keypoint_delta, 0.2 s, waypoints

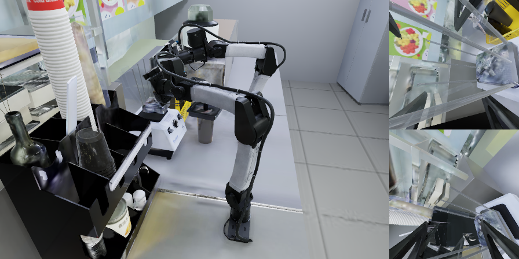R -146 376 1096, -96 23 -14, 14 87 48, 92. L -171 423 983, -59 28 75, 41 91 -2, 91. Camera 777, 0 54 84, 100 0 0

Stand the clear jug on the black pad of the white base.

R492496481517493464499498459 L504500525535496521533488529
